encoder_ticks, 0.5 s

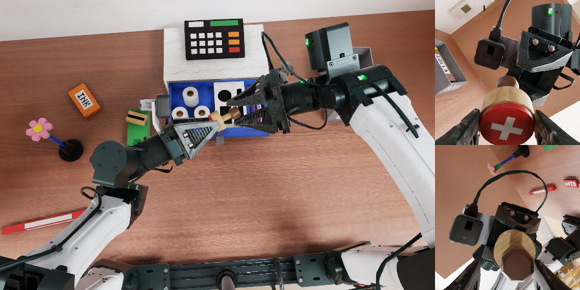R joints 12 89 78 -48 -65 65, 303 -22 298, 1 93 -37, -54 -31 -78, 39. L joints -17 79 25 66 52 -65, 288 30 281, 37 -92 13, -56 -11 82, 37. Camera 72 30 786, 32 -2 -95, -7 -100 0
2181,3066,2934,1507,1303,2793,39,1859,2951,2329,2802,2636,1310,37

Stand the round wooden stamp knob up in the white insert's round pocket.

2182,3087,2939,1502,1315,2803,38,1859,2951,2329,2802,2636,1310,0
